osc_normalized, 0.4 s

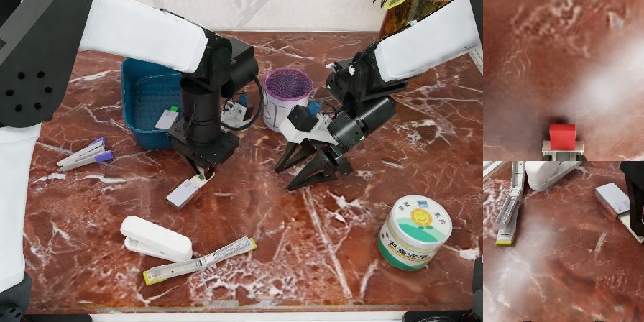R 249 -68 49, -36 77 -53, 91 42 -1, 38. L 284 70 18, -2 2 -100, -64 -77 0, 15. Camera -164 24 571, 65 -2 -76, -1 -100 2

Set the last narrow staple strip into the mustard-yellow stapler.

[0.000, 0.000, 0.000, 0.000, 0.000, 0.000, 0.18, 0.000, 0.003, 0.002, -0.012, 0.005, 0.003, 0.92]
